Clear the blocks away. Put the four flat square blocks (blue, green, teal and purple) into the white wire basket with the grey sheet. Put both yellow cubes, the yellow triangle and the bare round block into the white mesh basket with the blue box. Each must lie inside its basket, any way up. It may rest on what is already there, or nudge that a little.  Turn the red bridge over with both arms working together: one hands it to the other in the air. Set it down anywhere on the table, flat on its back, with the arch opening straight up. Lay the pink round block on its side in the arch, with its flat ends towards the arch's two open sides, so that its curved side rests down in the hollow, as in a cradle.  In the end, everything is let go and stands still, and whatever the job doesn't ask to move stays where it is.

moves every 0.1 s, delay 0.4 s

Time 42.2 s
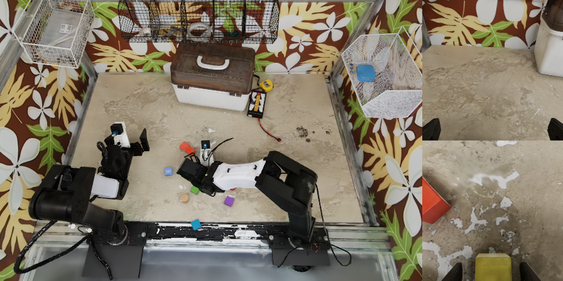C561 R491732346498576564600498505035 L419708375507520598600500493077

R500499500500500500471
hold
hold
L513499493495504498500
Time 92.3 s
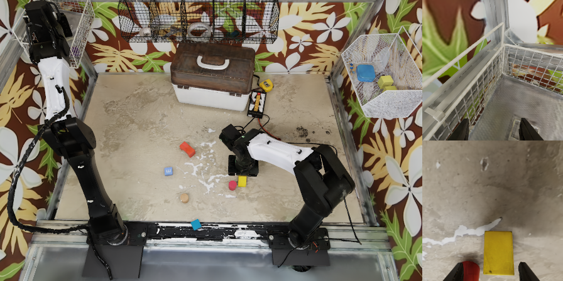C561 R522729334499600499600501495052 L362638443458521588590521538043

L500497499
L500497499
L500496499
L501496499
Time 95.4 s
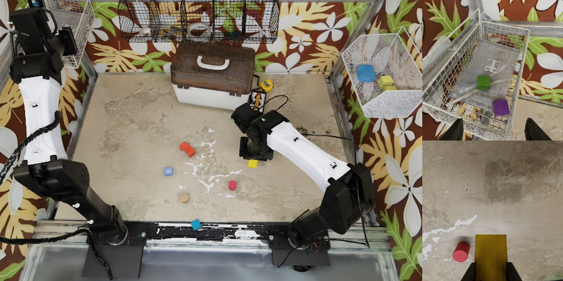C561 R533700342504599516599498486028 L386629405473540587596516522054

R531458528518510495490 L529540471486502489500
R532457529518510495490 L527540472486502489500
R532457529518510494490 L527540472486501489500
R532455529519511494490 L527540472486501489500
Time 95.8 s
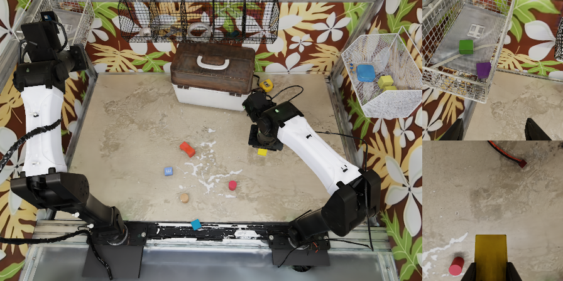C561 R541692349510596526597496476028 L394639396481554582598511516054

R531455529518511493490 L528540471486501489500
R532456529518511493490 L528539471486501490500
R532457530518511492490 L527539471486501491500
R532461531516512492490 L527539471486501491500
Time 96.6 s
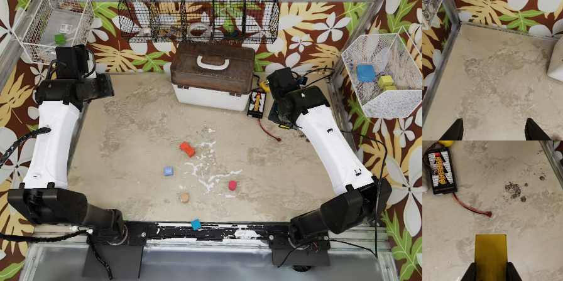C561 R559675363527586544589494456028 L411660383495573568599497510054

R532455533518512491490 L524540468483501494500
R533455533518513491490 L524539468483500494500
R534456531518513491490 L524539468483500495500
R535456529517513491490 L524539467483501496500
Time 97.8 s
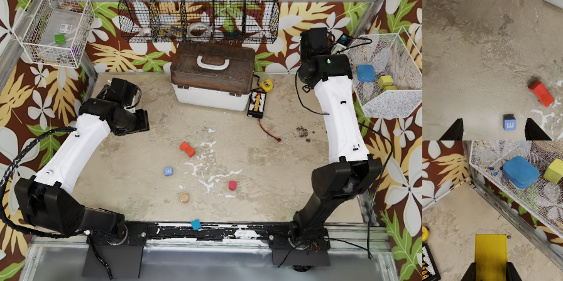C561 R588654385559565549568493427028 L435690364511592538599487505054

R548478499506515495490 L518544470481499503500
R547482498505515496490 L517542471481499504500
R543495499502513499490 L514539472483499504500
R536505499500510501490 L510535474484499504500
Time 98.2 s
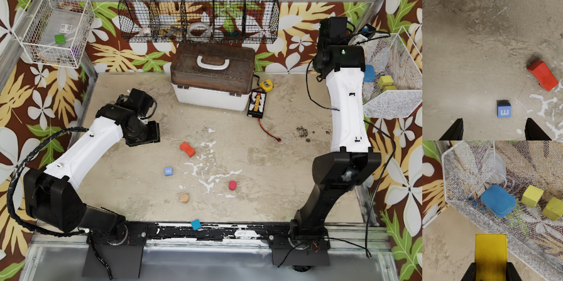C561 R602650388568560543556495417028 L442702357511596525599487504054

R524505499501507501490 L504526477487498504500
R514508501502504503490 L501522479488498504500
R507507502504503504490 L499519480489498505500
R506510503503502505490 L498520479488499505500
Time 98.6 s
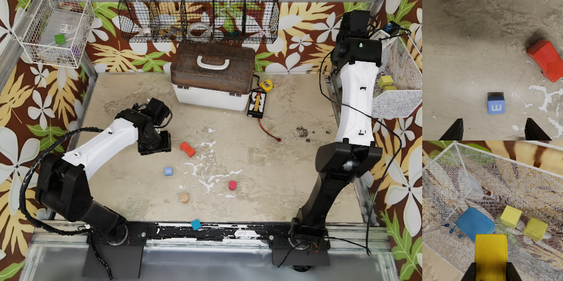C561 R617650388573560533545494411028 L449712353510599514599489503054

R506509504503502505490 L497519479488499506500
R506507504503502504490 L495517479488499505500
R504506504503502503490 L494515479489499505500
R503506504503502503490 L493514479489499505500
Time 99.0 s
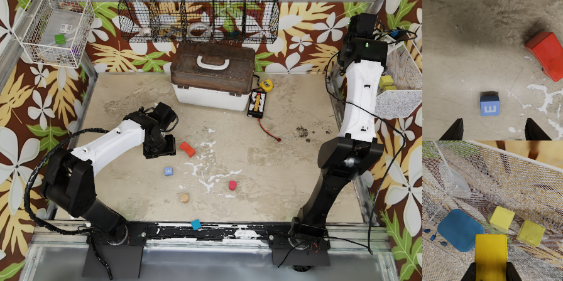C561 R620655387571564529543493410028 L452715352510599511599490504054

R503505504503502503490 L493514479489499506500
R504505504503503502490 L493514479489499506500
R505506504503503502490 L493514479489499506500
R504503504503502501490 L492513480490499506500
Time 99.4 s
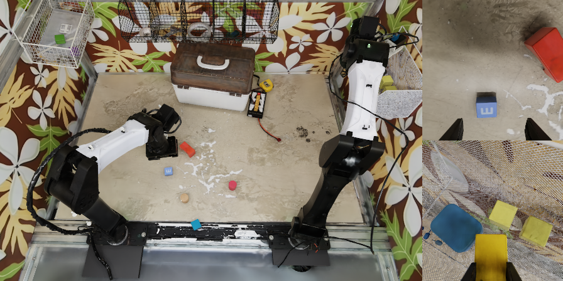C561 R620659387568568528543494410028 L453717351510599509599490504054

R504500503503502501490 L492512480490499506500
R504496504504502500490 L491511480490499506500
R503495504504502499490 L490510480490499506500
R503493504505502499490 L490510481490499505500
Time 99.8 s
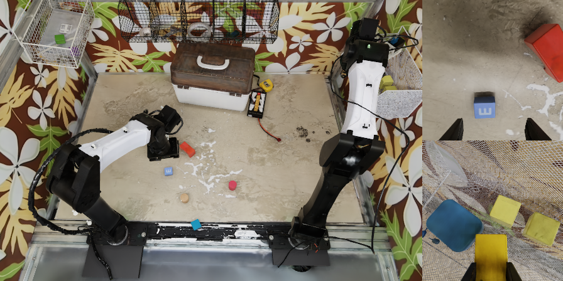C561 R621662387566570527543494410028 L454718350509599508599491504054

R503492503505502499490 L490510481490499505500
R503492503505502499490 L490509481491500505500
R503492503505502499490 L492505485493500504500
R503492503504501498490 L494502489495500503500
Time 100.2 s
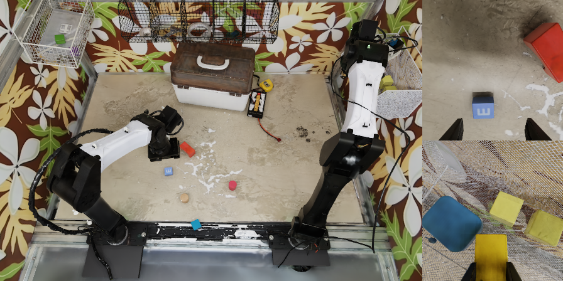C561 R621663387565571526543494410028 L454719350509599507599491504054

R502493503503501498490 L497500494497500502500
R501495501 L498500497
R501496500
hold
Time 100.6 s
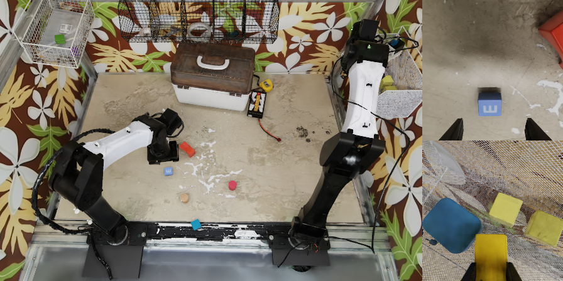C561 R621663388565571527542496409028 L452721347506600502600494505054

hold
hold
hold
hold
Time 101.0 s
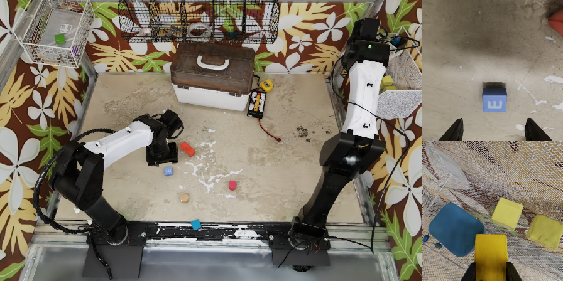C561 R621661388566569528541498409028 L451721346504600499600496505054

hold
hold
hold
hold
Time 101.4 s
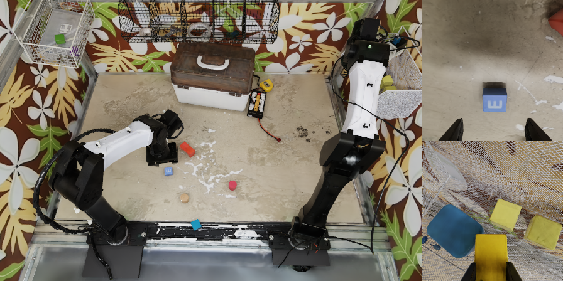C561 R622661388567569528541497409028 L451721346504600499600496505054

R500501500500500501515 L501508501
R500501500500500501515 L501516501
R500501500500499501514 L501516501
R499503500 L500519500
R499504500 L501517501
R499504500 L501516501
R499503500 L501515501
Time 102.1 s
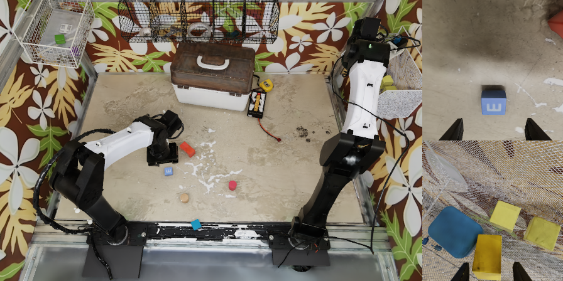C561 R622660388567568528541498409042 L451724346504600499600496505054

R499503500 L501513502
L501513501
L500511500
L500511500
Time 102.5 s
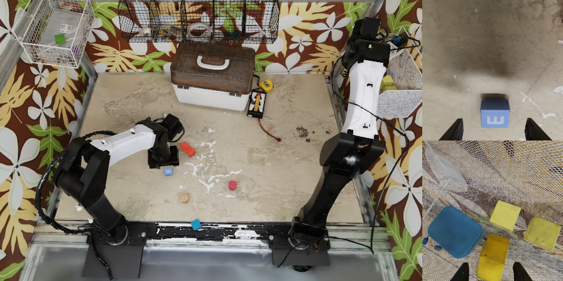C561 R622661388567569528541497409042 L451728346504600499600496505054

R500497499 L500511500
R500497499 L500510500
R500497499 L500508499
R500497499 L500505500
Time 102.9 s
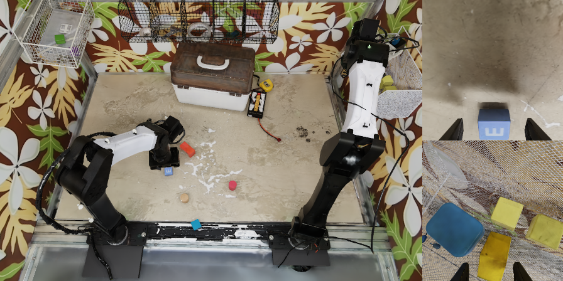C561 R622662388566570528541497409042 L452730346504600500600496505054

R500497499 L499504500
R500497499 L499504499
R500497499 L499504499
R500497499 L499503498
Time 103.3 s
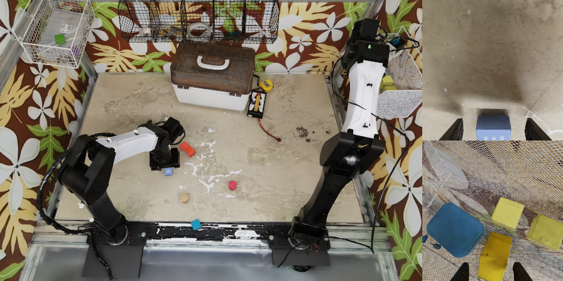C561 R622662388566570528541497409042 L452732346504600500600496505054

R500497499 L499502499
R500497499
R500497499
R500497499
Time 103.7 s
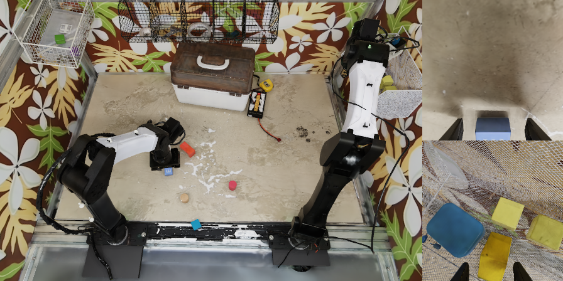C561 R622662388566570528542497409042 L452733346504600500600496505054

R500497499
R500497499
R500497499
R496482498502500495510 L500500500500499500460
R493468497504500491510 L500500500500499500460
R491456495506500487506 L500500500500499500465
R480457493505497487500 L500500500500500500472
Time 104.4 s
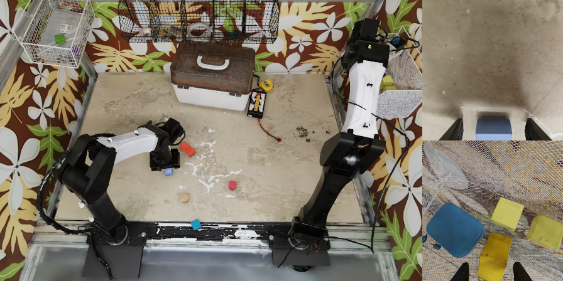C561 R622662388566570528541497409042 L452733346504600500600496505054

R470462493504495488500 L500500500500500500472
R467469496504494489500 L500500500500500500472
R464485499501493492500 L500486500502501499490
R462499502499492495500 L500471500503502499490
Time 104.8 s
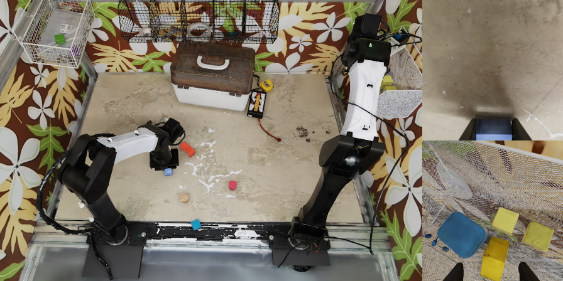C561 R620653388571563532543499410052 L452733346504600500600496506029

R460509503498490497500 L499457501505503498490
R458513503498489498500 L499446505507504497490
R458512500499489499500 L496442509509503497490
R458509498501489500500 L492444510508503497490
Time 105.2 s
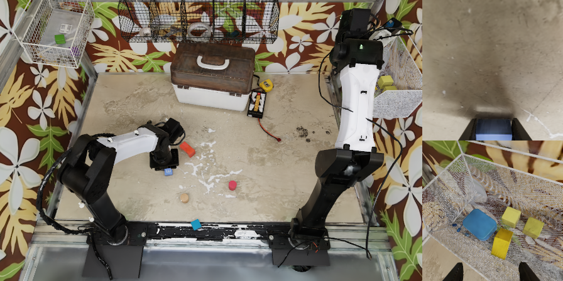C561 R607644387571556542551499414052 L451732345504600500600496506029

R458511495501489501500 L486447509508502498490
R458515493500489501500 L482449511509501498490
R458518491500489501500 L479449514511500498490
R459520490499489502500 L478449516512500498490
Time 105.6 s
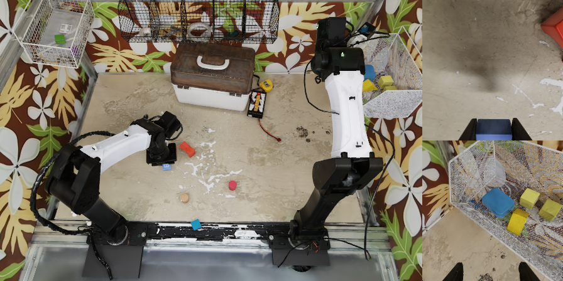C561 R593647386565557550562497422052 L452718347508599507600492503029

R461522488500490502500 L477450517513500498490
R462522486500490503500 L477451519513500499490
R462524484500490503500 L476452520514500499490
R462523483500490503500 L475453521515499500490
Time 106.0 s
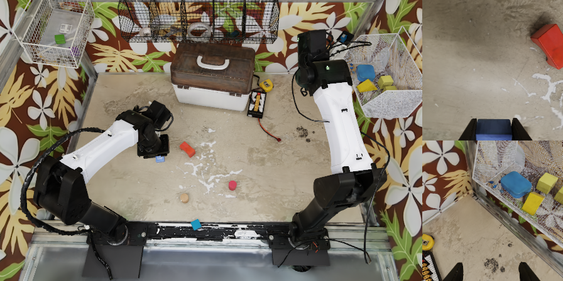C561 R580651381558558557572495431052 L446706350509599514599490504029

R462524483499490503500 L474453521515499500490
R463525483499490503500 L473452521516499501490
R463526482499489503500 L473451522517499501490
R463527481498489503500 L473451522517499502490
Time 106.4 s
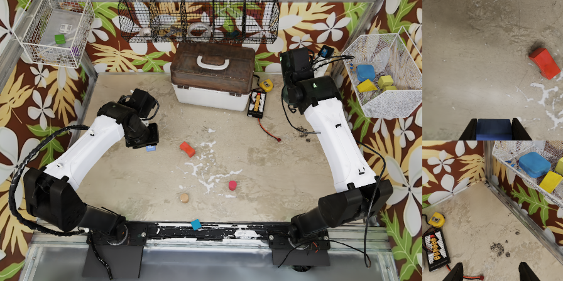C561 R569657375550560563580496440052 L439695356510597524599488506029

R462526481498488503500 L473450522518499503490
R462525482498488503500 L473449523518499503490
R462527481498488503500 L472449523518500504490
R462527480497488502500 L472448523518500505490
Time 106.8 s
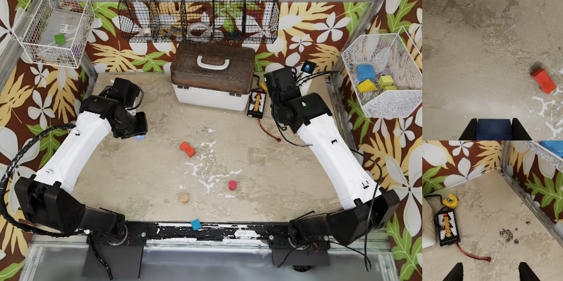C561 R558663367540561568587496451052 L432686362508593535599488508029

R462527480497488502500 L472448524518500506490
R462527480497488502500 L473449524518500506490
R463528479497487502500 L472451525517499507490
R463528478497487501500 L471452526517499507490
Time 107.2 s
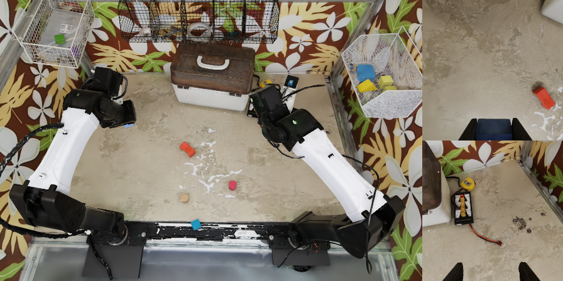C561 R548668361530563572593497463052 L425677368505589545599489510029

R463528478497487501500 L471452528517499508490
R463527478497488501500 L471450528518500508490
R463528478496488501500 L472447529519500509490
R463528477496488501500 L471446529519500510490
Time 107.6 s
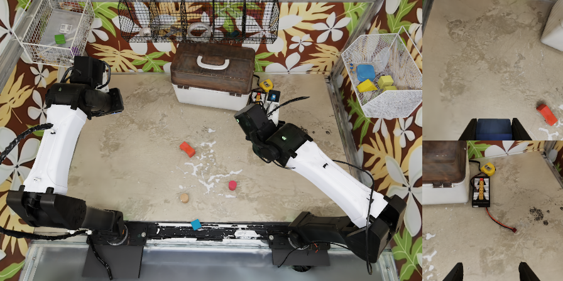C561 R535675353517565574598498480052 L416665374500583556599493511029

R463529477496488501500 L471445529519499511490
R463530476496488500500 L470444529519499511490
R463531477496489499500 L470444528519499511490
R462532477496489498500 L469443527520499512490
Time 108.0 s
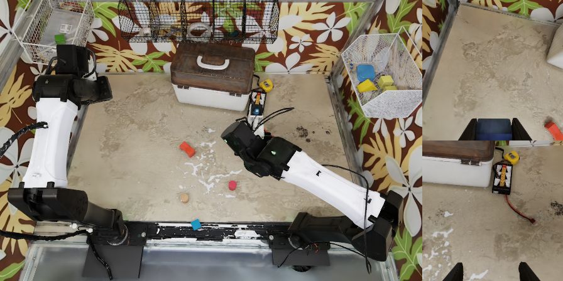C561 R525680347507566575600498493052 L409657380495578563599497513029

R462535477496489498500 L469443527520499512490
R463535476496489498500 L469442528520499513490
R464535476496490498500 L469442531521498513490
R463534476496491498500 L469444532521498513490
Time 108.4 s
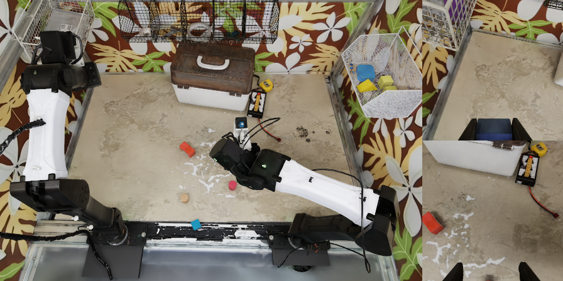C561 R513685339493568573600500509052 L401646388487569571599503515029

R464536475496491497500 L469447534522498513490
R465537475496492497500 L468447535523497513490
R466537475496492497500 L468447537524497513490
R467538475496493497500 L468446539525497513490
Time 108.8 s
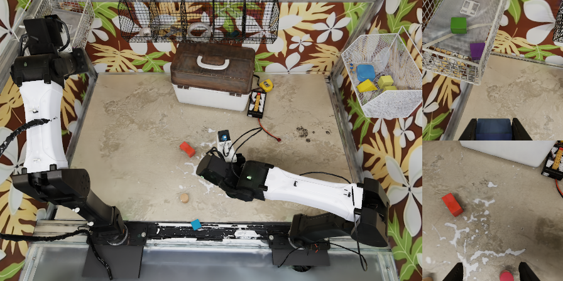C561 R502692332485569570598500522052 L393638397480560577598510518029

R467538475497493497500 L469447540526497513490
R467538475497494498500 L470448540527496513490
R468537477497495498500 L471450540528496512490
R469536478497495499500 L472449540529496512490
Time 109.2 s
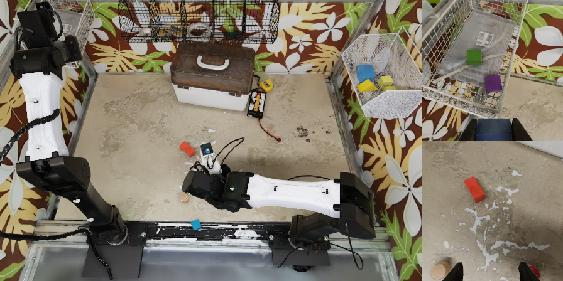C561 R491699326479572566595499531052 L385634408473550583596515522029

R471534481497496499500 L472448539530496512490
R474532482497497500500 L472446538531496512490
R478530484498498500500 L472446537530496512490
R481530486498498499500 L472447535529496512490
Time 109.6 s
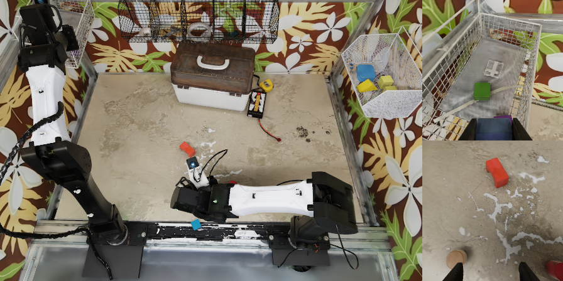C561 R482709319476574563592497538052 L378634421468537587595518528029

R485527488 L472457530524495510490
R488525490 L474467523519496509490
R492520492 L480468511515497507490
R495515493 L484473503510497505490
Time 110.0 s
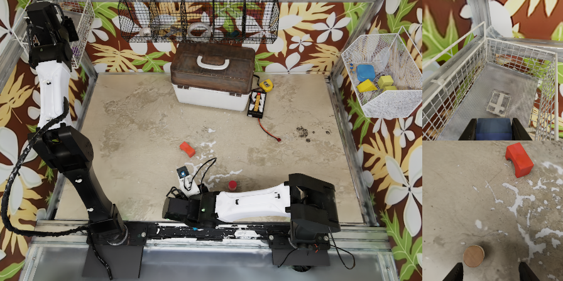C561 R476716315474575561591498541052 L371634436463521590592518534029

R497513495 L485483499505498504490
R498512495 L486488498502498503490
R499513495 L488491497501498503490
R499513495499500497500 L490493497500499503490
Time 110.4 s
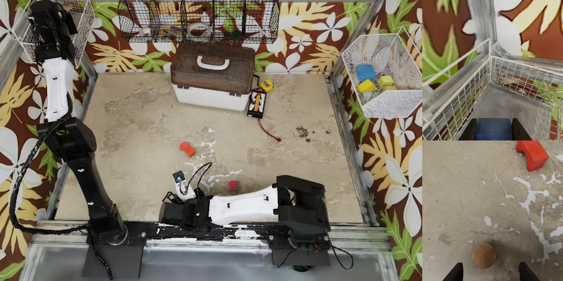C561 R473719314473575561591499542052 L367634444460514591591517538029

R500512496 L491493497500499503490
R501507498 L492489497501500503490
R501503499 L492486497502500503490
L492486497502500503490
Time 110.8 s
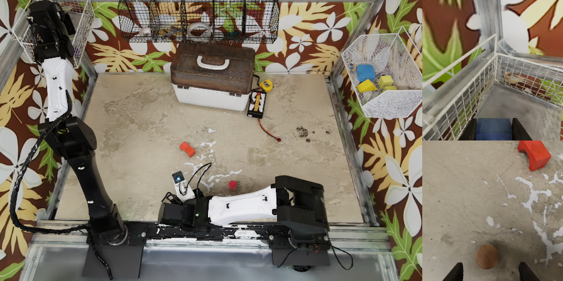C561 R472720313473575560591499542052 L364638444458517589590518539029

L491488497502500502490
L491488497502500502490
L491487497503500503490
L491486497504500503490
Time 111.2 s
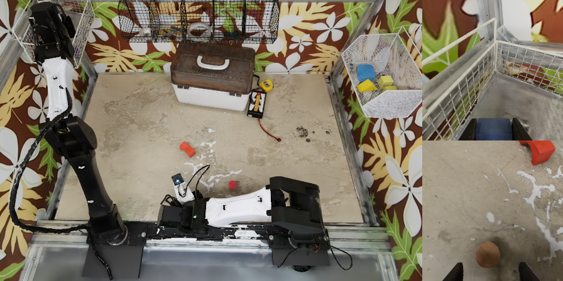C561 R472722313474576560591498542052 L364640444458521588590520538029

L491486497504500503490
L491486498504500503490
L491486498504500503490
L492486498504500503490
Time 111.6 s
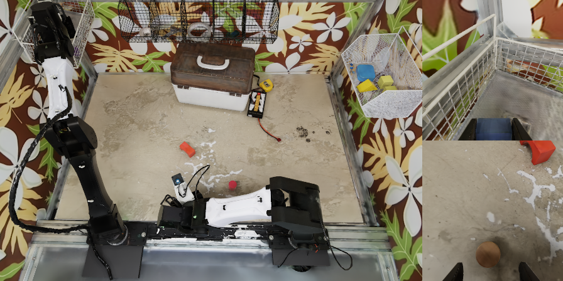C561 R472722313474576560591498542052 L364641444458523588590520538029

L493487498504500502490
L497489499504500502490
L501491501503500501490
L504493502
L506494502
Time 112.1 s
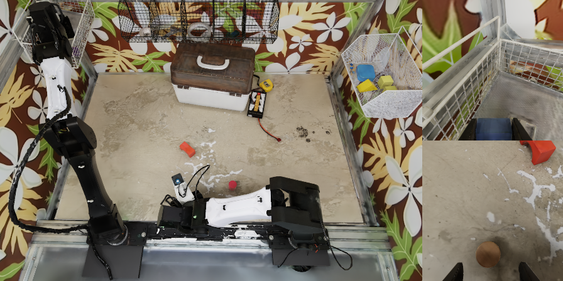C561 R472722313474576560591498542052 L361640444457521588590521539029

L506495501
L505495501
L503496500
L502496500
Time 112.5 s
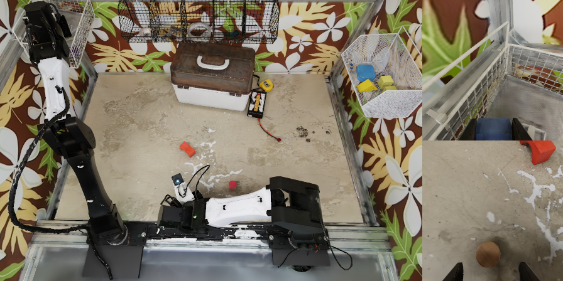C561 R472722313474576560591498542052 L360639444456520588589521540029

L502498500
L502498500
hold
hold
hold
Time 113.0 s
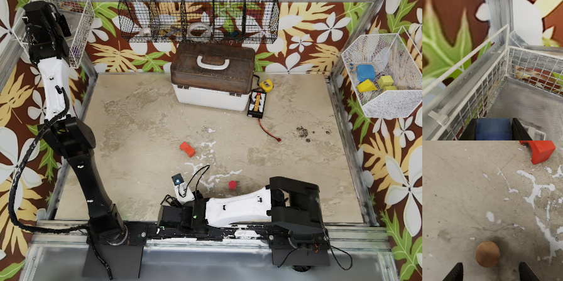C561 R472722313475576560591498542052 L360638443456519588589521540029

hold
L499502500
R497507502500499500500 L499502500500500500516
R495513503 L499502500500500500516
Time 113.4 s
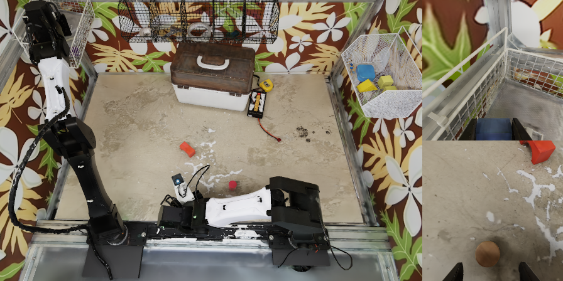C561 R472722313475576560591498542052 L361637444457518588589521540029

R493516504500498500500 L499502500500500500514
R494515505 L499503500
R495512506 L499503500
R496510506 L500503499
R498511507
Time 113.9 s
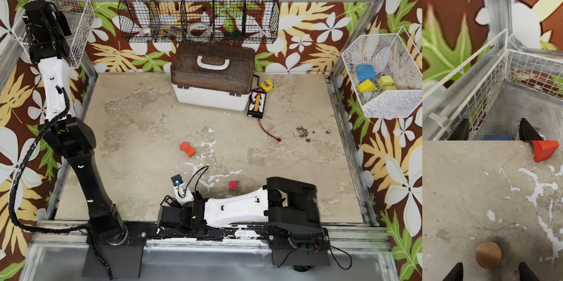C561 R472725313475577559590496543052 L361637444456518588589521540043

R499511508 L500498498
R500511508 L500497497
R499510508 L500497497
R500507506 L501497497
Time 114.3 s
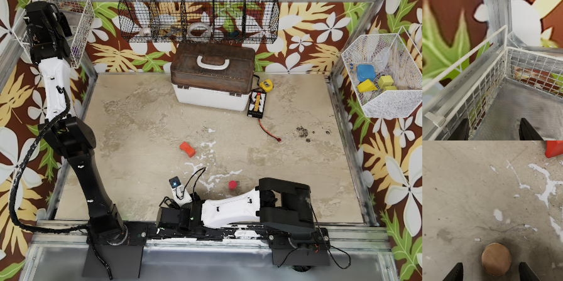C561 R470728313474576559589497545052 L360639444456518588589521540043

R500504505 L501498497
R501503505 L501497497
R501502505 L501498497
R502503504 L501498497
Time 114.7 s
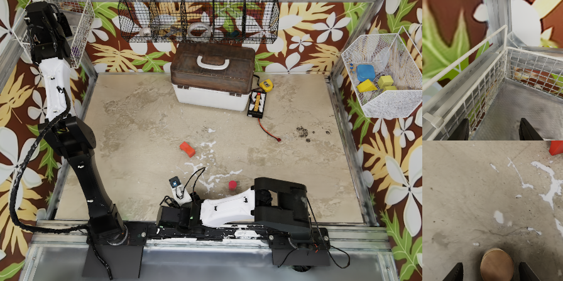C561 R469731314474577559589497544052 L360638444456518588589521540043

R502503504 L501498498
R502502504 L501497498
R501501503 L501496499
L500496499
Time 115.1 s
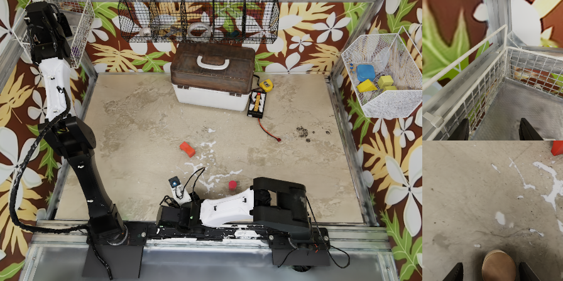C561 R469731314473576559589497545052 L360639444456518588589521540043

L500496499
L500496500
L501496500
L500496500
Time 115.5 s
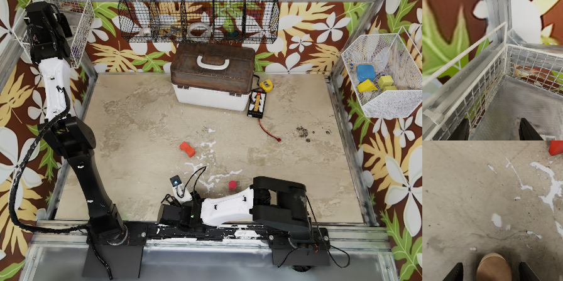C561 R470732315473576559590497544052 L360639444456519588589521540043

R500500499500500500460 L504482499506501502511
R500500499500500500460 L508467498512502503511
R500500499500500500466 L514455492515502504506
R500500500500500500472 L519448488517503505500
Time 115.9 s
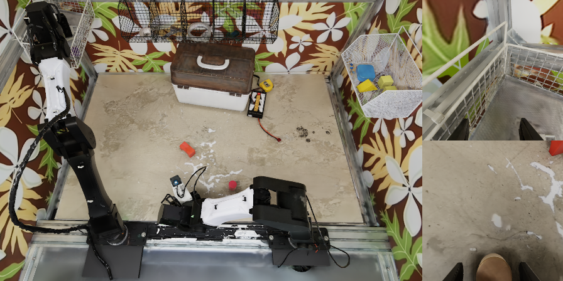C561 R470732315473576559590497544052 L360639444456520588589521540043

R500500500500500500472 L521450487517504504500
R500490500500500500472 L522465480509504502500
R500480500 L522484473500504499500
R500471500 L522499469493504497500
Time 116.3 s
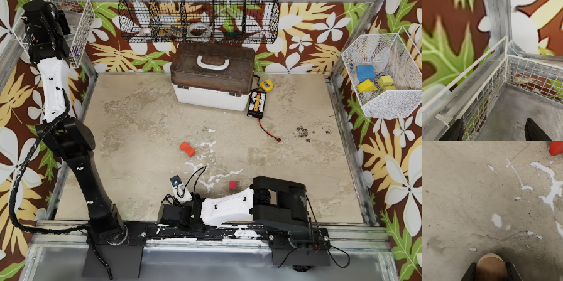C561 R470732315473576559590498544028 L363631441457512589589520540054

R502457502501501501490 L523507468490505495500
R503444504502502503490 L524515468486505494500
R505438506502503504490 L524524469484505493500
R513441510503505503490 L524530470482506493500
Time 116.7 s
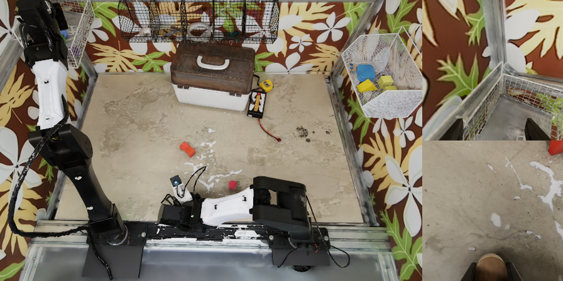C561 R470732315474577559590496544028 L368621433459507591590519539054

R521447514503506502490 L525535470481506492500
R527451518504508501490 L525535471481506492500
R532453522504509501490 L526536471481506492500
R533454523505510502490 L527537471482506492500
